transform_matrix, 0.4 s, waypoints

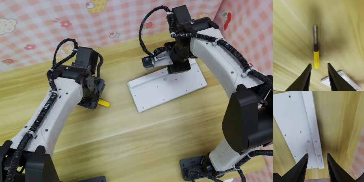R 363 -164 71, 2 14 -99, 100 3 3, 48. L 307 118 50, 1 -2 -100, 86 -51 2, 41. Camera 141 0 758, 22 -4 -98, -19 -98 0
right matrix: -0.034 0.999 0.022 0.363 0.990 0.031 0.141 -0.164 0.140 0.027 -0.990 0.071; gripper: 0.048
left matrix: 0.511 0.860 0.013 0.307 0.860 -0.511 -0.018 0.118 -0.009 0.020 -1.000 0.050; gripper: 0.041

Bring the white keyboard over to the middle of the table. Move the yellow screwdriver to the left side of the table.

right matrix: -0.151 0.988 -0.031 0.367 0.971 0.154 0.182 -0.148 0.185 -0.003 -0.983 0.059; gripper: 0.047
left matrix: 0.511 0.860 -0.011 0.303 0.860 -0.511 -0.006 0.120 -0.011 -0.006 -1.000 0.051; gripper: 0.040
